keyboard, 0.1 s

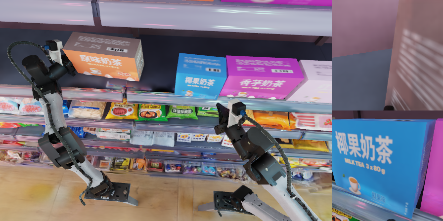R 196 570 342, -36 3 93, 93 -1 36, 0. L -374 582 606, 57 2 82, 82 -11 -56, 0. Camera 894, 1 87 49, 100 -1 0

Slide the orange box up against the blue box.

L> d3 s2
